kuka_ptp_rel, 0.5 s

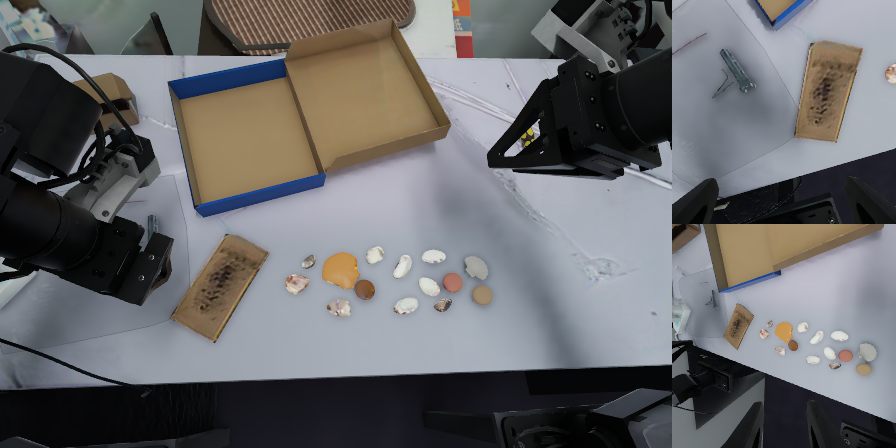R joints 17 82 95 -82 -22 19, 258 -164 274, 20 46 -87, 7 -89 -46, 33. L joints -20 75 66 -72 0 3, 227 231 150, 15 -4 -99, -39 -92 -2, 92. Camera 67 23 560, 42 -6 -91, -7 -100 4

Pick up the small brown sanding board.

R: PTP_REL {A1 6.69, A2 1.63, A3 -4.42, A4 9.58, A5 -6.91, A6 9.23}
R: GRIP(32.3)
L: PTP_REL {A1 -7.62, A2 6.03, A3 -4.20, A4 4.70, A5 0.85, A6 -2.36}
